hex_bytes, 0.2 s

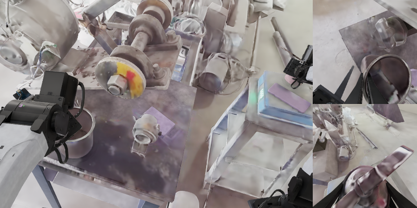R 684 585 757, 51 48 71, 81 -1 -58, 73. L -218 503 319, -31 84 44, 67 -13 73, 11. Camera 666, 6 75 66, 100 -8 0

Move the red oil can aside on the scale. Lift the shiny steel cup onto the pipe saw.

77A80085780480D80667B7AF7E589D8007F27FEFFF
